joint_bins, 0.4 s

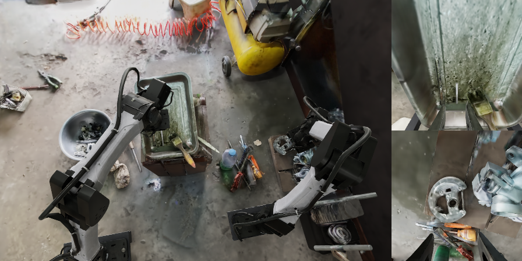R joints -40 126 64 -20 8 36, 278 -548 238, 3 -19 -98, -97 -24 1, 52. L joints -36 128 117 -69 -4 -32, 396 24 428, 19 -3 -98, -6 -100 2, 24. Camera 109 -66 1156, 31 -6 -95, -18 -98 0

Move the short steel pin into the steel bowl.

128 128 128 128 128 128 142 128 128 119 137 128 128 65
